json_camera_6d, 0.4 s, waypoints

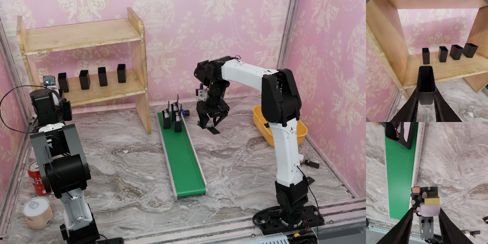R 94 7 1213, -13 77 63, 91 -15 38, 49. L -417 -68 1109, -18 -43 88, 98 -7 17, 28. Camera 852, 0 -81 -58
{"right": {"position": [0.094, 0.007, 1.213], "rotation": [-0.386, -0.626, 0.678, 0.913, -0.151, 0.379], "gripper": 0.049}, "left": {"position": [-0.417, -0.068, 1.109], "rotation": [0.015, -0.899, -0.439, 0.983, -0.067, 0.170], "gripper": 0.028}}

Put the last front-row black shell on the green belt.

{"right": {"position": [0.061, 0.036, 1.151], "rotation": [-0.582, -0.482, 0.655, 0.796, -0.175, 0.579], "gripper": 0.043}, "left": {"position": [-0.351, -0.039, 1.113], "rotation": [0.285, -0.816, -0.503, 0.958, 0.261, 0.118], "gripper": 0.022}}
